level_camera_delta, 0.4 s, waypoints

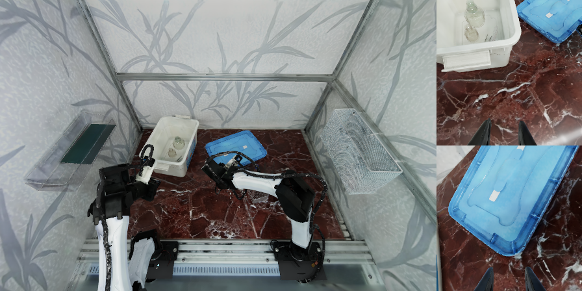R 36 778 490, 9 67 74, 76 43 -49, 29. L -249 632 340, 24 70 67, 94 1 -35, 26. Camera 884, 0 77 64, 100 0 0

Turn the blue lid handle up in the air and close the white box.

R513501585485503520501 L500500500
